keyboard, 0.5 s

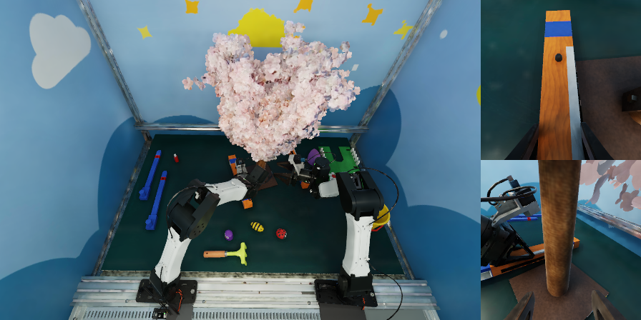R 179 775 590, -93 8 35, 35 -4 94, 56. L 8 827 563, -19 67 72, 96 -1 27, 36. Camera 870, 1 77 64, 100 -1 0

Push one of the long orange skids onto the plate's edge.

L> f13 x36
